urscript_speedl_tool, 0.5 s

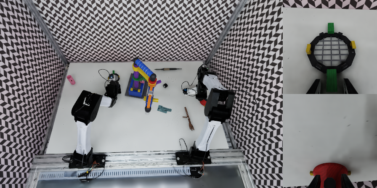R 428 903 486, 25 97 -5, 18 0 98, 32. L -185 931 605, -11 50 86, 99 0 13, 35. Camera 943, 2 87 49, 100 -2 0

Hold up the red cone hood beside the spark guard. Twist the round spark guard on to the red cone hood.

speedl(in_tool([0.000, 0.000, 0.000, 0.00, 0.00, 0.00]), a=5) # right
rq_move(255) # right
speedl(in_tool([0.000, 0.000, 0.000, 0.00, 0.01, 0.00]), a=5) # left
rq_move(255) # left
